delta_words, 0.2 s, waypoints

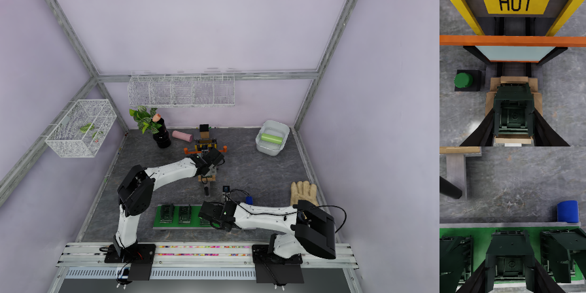R 14 807 286, 1 87 49, 100 0 -1, 46. L -85 803 511, -5 82 56, 100 1 6, 46. Camera 884, -1 77 63, 100 2 0

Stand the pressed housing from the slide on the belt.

R left 3 down 5 tipnear 1 close 46 L down 3 near 2 tipaway 0 close 46
